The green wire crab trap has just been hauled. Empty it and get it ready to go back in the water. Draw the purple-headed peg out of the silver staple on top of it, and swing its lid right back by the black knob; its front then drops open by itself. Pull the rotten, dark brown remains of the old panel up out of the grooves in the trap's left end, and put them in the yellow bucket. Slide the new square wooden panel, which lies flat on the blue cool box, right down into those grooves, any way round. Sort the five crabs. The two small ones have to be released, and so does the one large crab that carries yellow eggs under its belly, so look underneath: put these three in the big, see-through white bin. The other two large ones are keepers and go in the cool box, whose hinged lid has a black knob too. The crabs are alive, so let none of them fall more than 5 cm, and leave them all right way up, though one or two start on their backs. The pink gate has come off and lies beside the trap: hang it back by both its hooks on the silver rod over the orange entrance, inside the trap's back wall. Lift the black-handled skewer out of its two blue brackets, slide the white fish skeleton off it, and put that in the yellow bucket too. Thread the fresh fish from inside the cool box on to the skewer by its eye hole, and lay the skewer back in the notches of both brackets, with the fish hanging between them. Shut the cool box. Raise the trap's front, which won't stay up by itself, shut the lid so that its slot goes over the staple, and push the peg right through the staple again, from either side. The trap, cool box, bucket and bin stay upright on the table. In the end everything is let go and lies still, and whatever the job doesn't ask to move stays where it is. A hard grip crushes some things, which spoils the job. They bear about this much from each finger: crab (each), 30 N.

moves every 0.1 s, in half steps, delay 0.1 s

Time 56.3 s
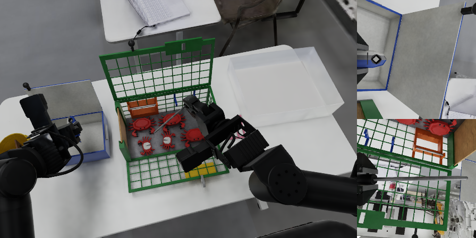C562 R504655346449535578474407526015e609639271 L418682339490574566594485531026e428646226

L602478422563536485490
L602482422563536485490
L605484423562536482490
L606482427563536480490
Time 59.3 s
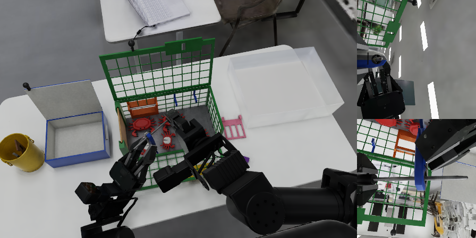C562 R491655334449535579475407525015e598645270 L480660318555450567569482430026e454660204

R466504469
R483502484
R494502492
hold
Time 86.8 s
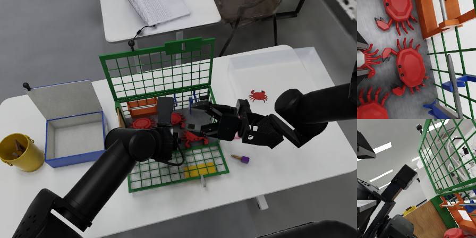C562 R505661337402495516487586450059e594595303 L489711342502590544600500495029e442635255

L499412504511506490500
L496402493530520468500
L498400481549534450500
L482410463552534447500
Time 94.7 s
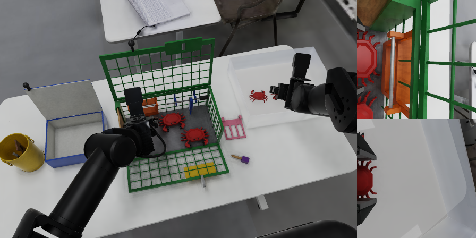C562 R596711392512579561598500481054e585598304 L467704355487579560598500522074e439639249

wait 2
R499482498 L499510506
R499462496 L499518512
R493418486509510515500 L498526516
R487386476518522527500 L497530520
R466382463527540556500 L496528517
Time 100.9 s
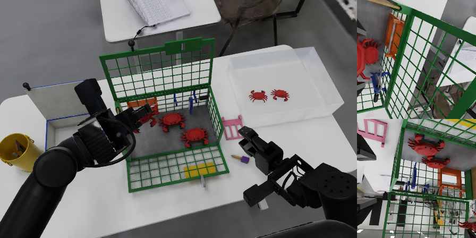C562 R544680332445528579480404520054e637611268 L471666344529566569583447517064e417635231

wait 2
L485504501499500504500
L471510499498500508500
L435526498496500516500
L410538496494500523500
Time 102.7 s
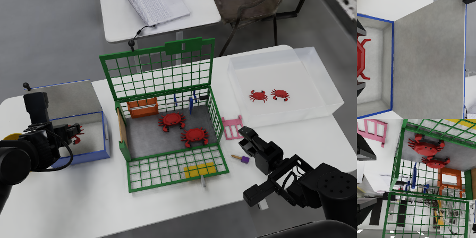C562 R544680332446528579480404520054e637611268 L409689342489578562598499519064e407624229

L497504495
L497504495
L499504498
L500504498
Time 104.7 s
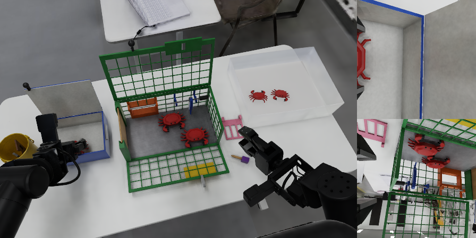C562 R544680332446528579480404520054e637611268 L407711338488578561598500520073e411630229

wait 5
L501484502
L503468505
L500432510
L499406514
L516386518
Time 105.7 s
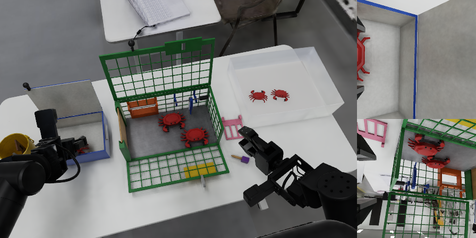C562 R544680332446528579480404520054e637611268 L409703339488579560598500520073e409628228

L533382516506500501500
L565402520506502501500
L586426519506502501500
L612454521504504499500e535532527
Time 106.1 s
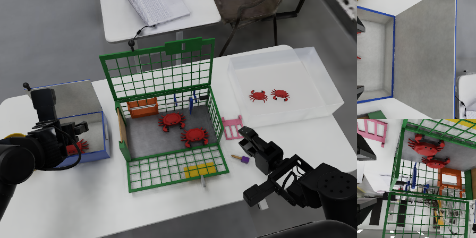C562 R544680332446528579480404520054e637611268 L419683341487578561598501520073e408625230

L618474523504504499500e548540532
L624490522
L625496520
L629500519502504499500
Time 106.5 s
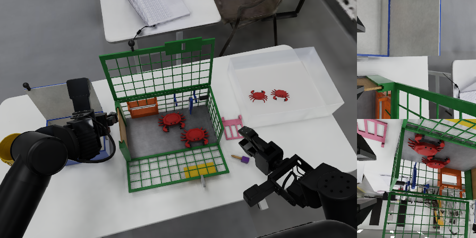C562 R544680332446528579480404520054e637611268 L442678346487576563598500519073e417631236

L629498521
L625500520504502501500
L622502522
L619516517
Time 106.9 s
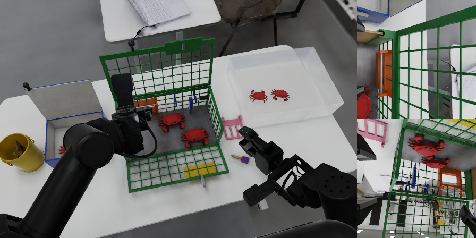C562 R544680332446528579480404520054e637611268 L467678350487575565598500519073e430637244

L613522518502504500500
L593552515
L576576510502502500500
L547600511
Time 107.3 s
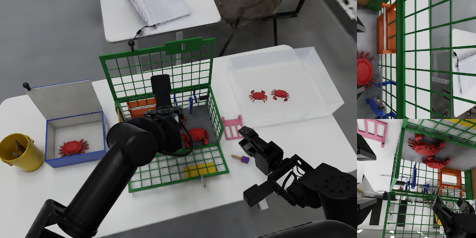C562 R544680332446528579480404520054e637611268 L488685354488573567598500517073e444640250

L530610513
L507582514500500502500
L500552510
L496524507
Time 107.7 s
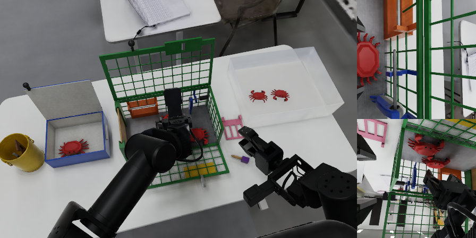C562 R544680332446528579480404520054e637611268 L493701357489573568599500517073e453642251

L497508503
hold
hold
hold
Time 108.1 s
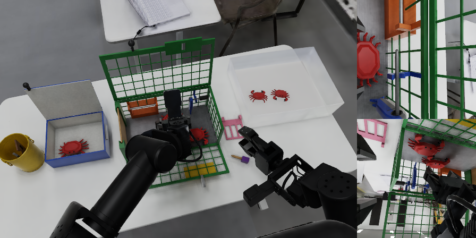C562 R544680332446528579480404520054e637611268 L493704358488573567599500517073e454642252

L498506508
L499516514
L497524520
L496528524
L494522523e515478524
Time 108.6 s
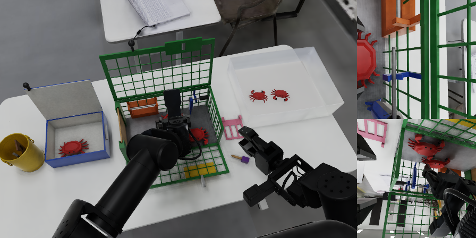C562 R544680332446528579480404520054e637611268 L493708361489573568599500517073e457641254

L495518519e511478523
L493506513500502502494
L499502504500502500494
L498500500500500500488
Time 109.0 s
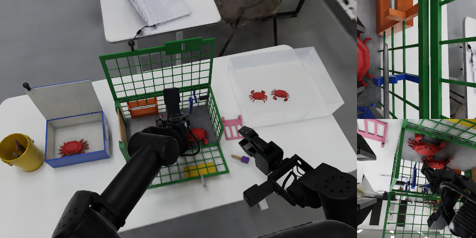C562 R544680332446528579480404520054e637611268 L492711364489573567599500516070e459638257

L496502499500500502488
L496502499500500502488
L496502499500500500488
L496502499500500500494
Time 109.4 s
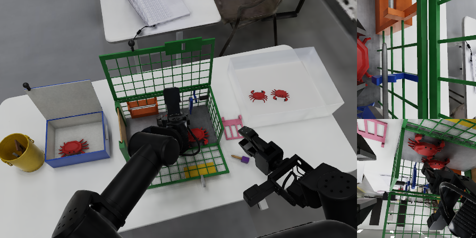C562 R544680332446528579480404520054e637611268 L492711364489573568599500516065e459637257

L496502499500500500494
L499502498500500500494
L499502498500500500504
hold
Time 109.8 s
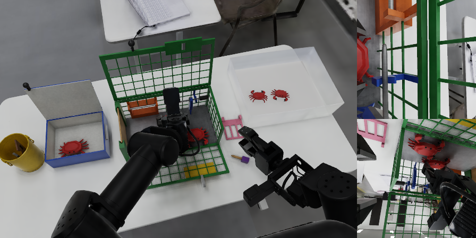C562 R544680332446528579480404520054e637611268 L492711364489573568599500516065e459638257

hold
L501490486
L505476470
L514444458
L518420451
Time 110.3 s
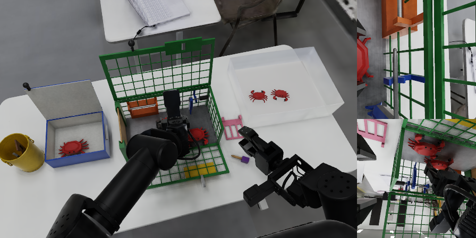C562 R544680332446528579480404520054e637611268 L492708359488573567599501516065e454639254

L510394453504502493500
L499380452505502487500
L459384465510502467500
L428396474515504448500
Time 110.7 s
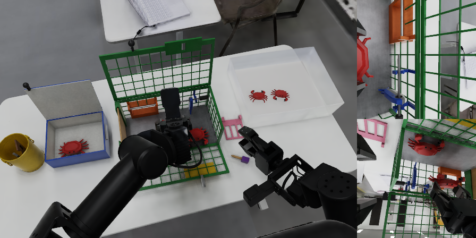C562 R544680332446528579480404520054e637611268 L493687348496573568599492515065e440641246

L396406480515502446500
L398410479516502444500
L421434487512500460500
L445460490506498477500
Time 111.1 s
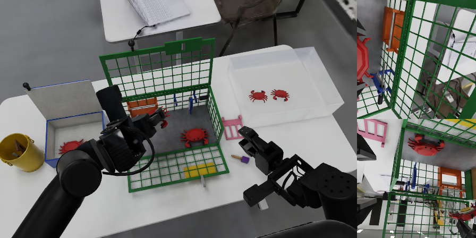C562 R544680332446528579480404520054e637611268 L476669344525562574588454509065e420638231

L481478495503500486500
L491488502
L501492502
L501492502
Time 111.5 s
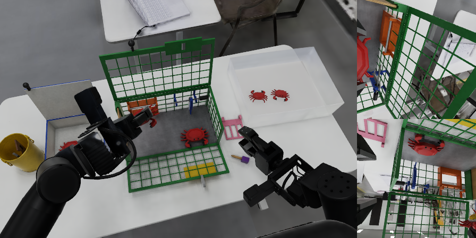C562 R544680332446528579480404520054e637611268 L471666342529559575584447509065e416637226

L501492502
L501490504
L501492504
L501494502
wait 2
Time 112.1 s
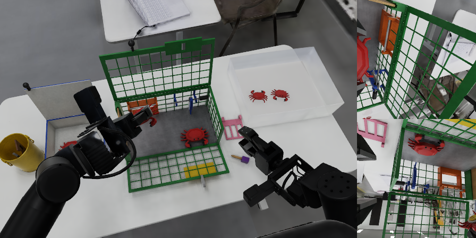C562 R544680332446528579480404520054e637611268 L471666343530558576584446508065e416637226

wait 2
L507518504498498510500
L513538505496498517500
L533580506491496535500
L541612510486492550500
L559624510483496551500
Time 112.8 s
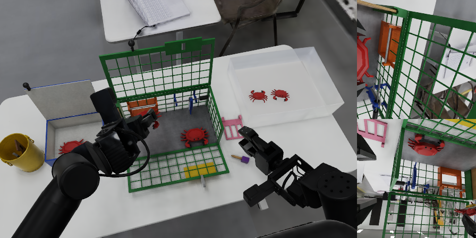C562 R544680332446528579480404520054e637611268 L473677345513566574593465515065e422639231

L556626514484494556500
L541620508488496538500
L531612499494500517500
L501586496496500509500
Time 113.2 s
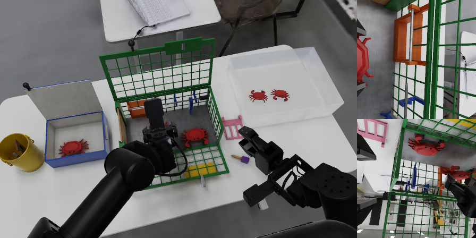C562 R544680332446528579480404520054e637611268 L482701348489572569598496520065e439644242

L504560493
L499528498500500502514
L499512496500500500512
L501506494498500500509
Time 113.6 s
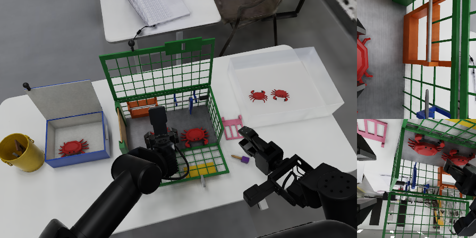C562 R544680332446528579480404520054e637611268 L483710348487572568598499520071e443645243

L499506494
L499506496
L499504498
L499504498
L499504498
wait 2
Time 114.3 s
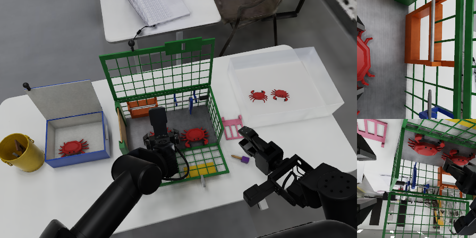C562 R544680332446528579480404520054e637611268 L483711347487573567598499520076e443646242

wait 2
L500484498
L501470494
L510446492
L517432490
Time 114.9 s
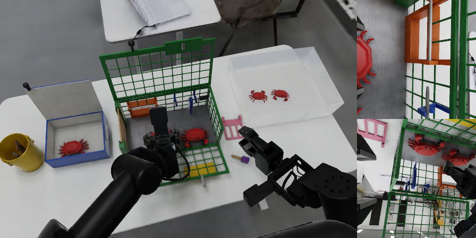C562 R544680332446528579480404520054e637611268 L483707346487573567598500520076e442645242

L549448492498502500500
L574470493496502499500
L606478489493504496500
L617484486490504498500
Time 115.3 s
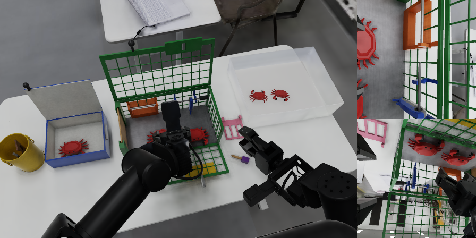C562 R544680332446528579480404520054e637611268 L494699343487575565598500520076e446645244

L601502498492504498500
L581520506494504499500
L538530512
L515532514e513484522
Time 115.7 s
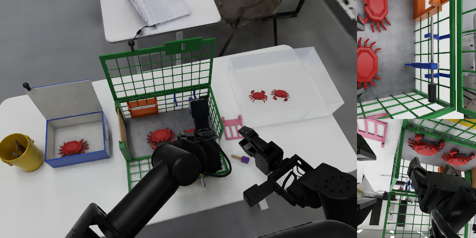C562 R544680332446528579480404520054e637611268 L512701343489579561598500517076e458645249

L498520510e498486516
L494502507
L497498503
hold
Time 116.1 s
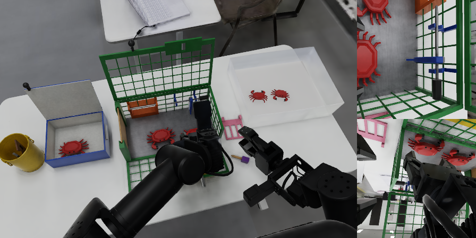C562 R544680332446528579480404520054e637611268 L513704344489579561599500517076e460643251

hold
L498508508
L497516514500498498500
L500522518
L499528522
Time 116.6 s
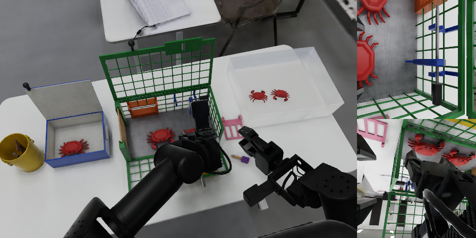C562 R544680332446528579480404520054e637611268 L512706345489579561598500518076e460643252

L499524520e515482522
L498518516e505474528
L499506512501502502494
L501498506501502504494
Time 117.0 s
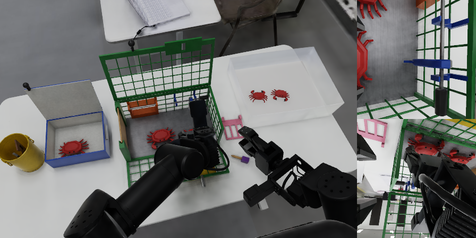C562 R544680332446528579480404520054e637611268 L512712349489579560598499519075e463640256

L506498501500500500488
L506498499500500500488
L504498499500500500488
L502498499500500500488
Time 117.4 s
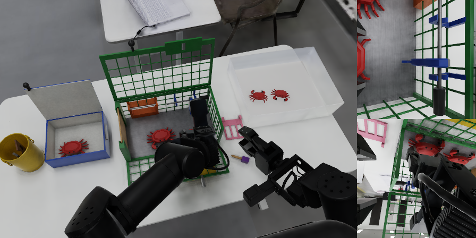C562 R544680332446528579480404520054e637611268 L512711350489579561598500518064e463639256

L502498499500500500494
L502500500500500500494
L502500500500500500494
L502500500500500500504
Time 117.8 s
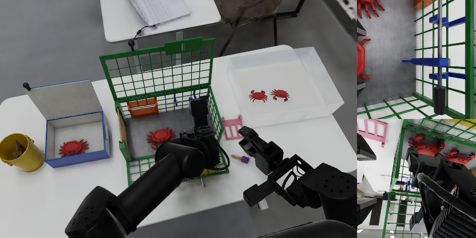C562 R544680332446528579480404520054e637611268 L512711350488579561598500518064e463639257

hold
hold
hold
L500482502
L500466502
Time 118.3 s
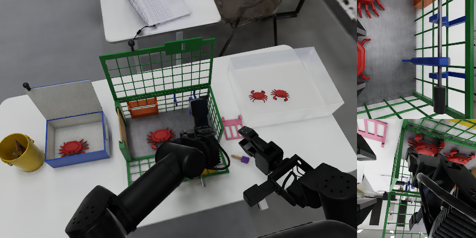C562 R544680332446528579480404520054e637611268 L512711349488579560598501518064e463638257

R487502501496504507522 L494440507
R476504504490510516522 L490424508500502498500
R444506509479520534515 L475400508500512498500
R423510512470528548500 L459386506500520500500
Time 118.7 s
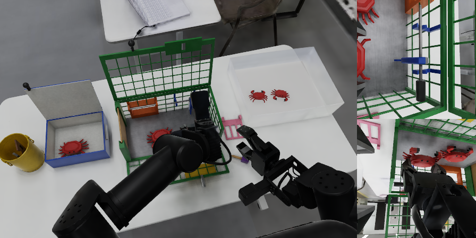C562 R541681333448529580490405528073e634614270 L512699349490580560599500515064e456636258

R404510511466532555500 L425392510502522500500
R405510516463536557500 L405408508504522501500
R402512515463536559500 L379440505502520500500
R405512516462538561500 L373462504502518500500
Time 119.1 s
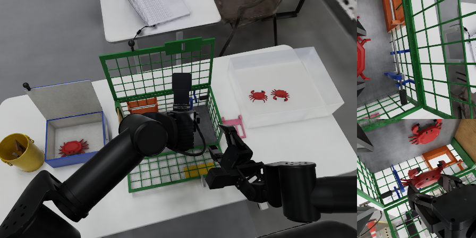C562 R523684335457532584535420549075e621628272 L497680349501580560600500498064e438628258

R408516514460538560500e414590464 L363482503501514502500
R407516516463538559500e406584456 L366490502500516502500
R410522513459540558500 L364494499500514502500
R410524513456540555500 L362494499501514502500
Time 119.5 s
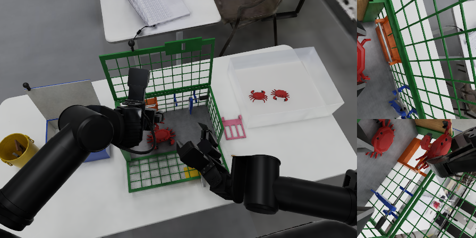C562 R506687338463538585572454552075e606644267 L475678349509580559599499486064e421620253

R419526513447542540500 L365500496499516504500
R423530512439540528500 L365500496499514504500
R444538519443530507500 L365508498500516502500e463474466
R465554524445518489500 L365520496498518501500e472482471
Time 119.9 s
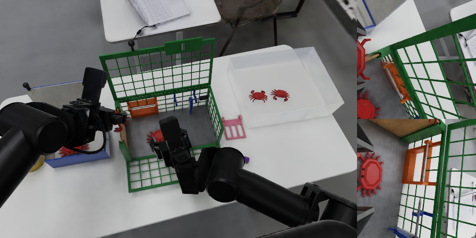C562 R487695339475564572594499534075e579652263 L446677349517580558596500471064e409612245

R484542531467510490500 L382542494498518501500
R491528529490504498500e478474540 L398560495498522501500
R497518512e505482530 L434558492496516501500
R502504507 L460546494497508503500
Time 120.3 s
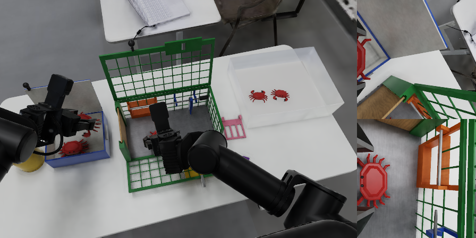C562 R483704343482579558596501528075e567648269 L424686348526580553590500456064e406610241

R499498504 L490522500500506500500
L497512497
hold
hold
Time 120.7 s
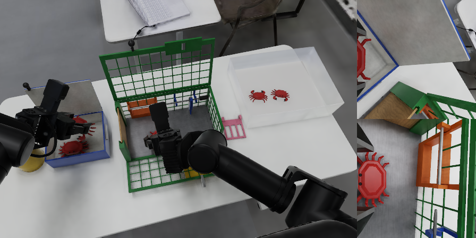C562 R484704343483579559596500528075e567647271 L421690348527581552588500453064e407611242

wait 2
L502518500
L501534502
L506558501
L505574503
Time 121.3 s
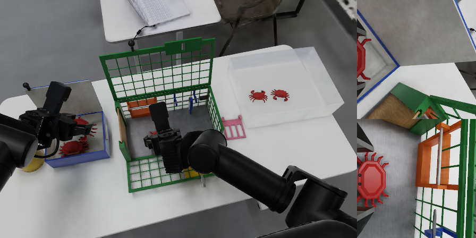C562 R483704343483579559596500528075e567647271 L421694349527580553588500453064e409613244

L507576504
L507568506
L507550506
L505536505
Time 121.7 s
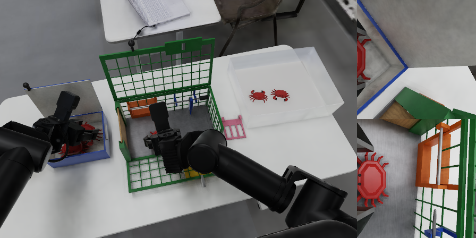C562 R483704343483579559596500528075e567647271 L422706351528581552588500453064e416619248

L501518502500500500514
L500506500500500500509
L498502500500500500506
hold
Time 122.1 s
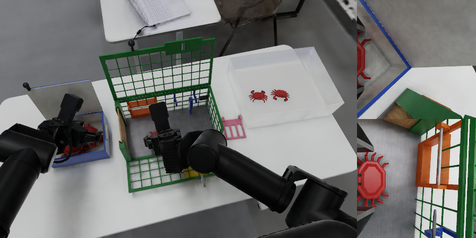C562 R483704343483579559596500528075e567647271 L423711351528581552588500453073e419621250

hold
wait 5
R499506506
R497514512500502500500
R496522517
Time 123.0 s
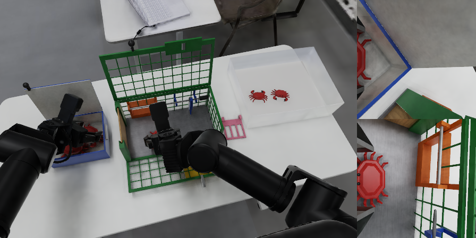C562 R484705344483579559596500528075e567647272 L423711351528581552588500453073e419621250

R491528520e485482521
R493524519e488480524
R498516518
R498508508500500498494
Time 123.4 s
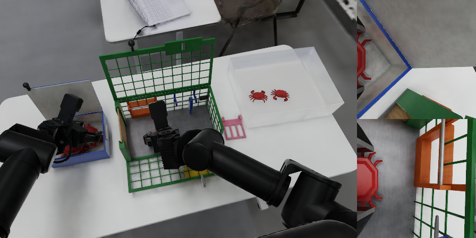C562 R482710348483579559596501527075e564644274 L423711351528581552588500453073e419621250

R498502501500500498494
R498498500500500500488
R500500500500500500488
R498500500500500500488
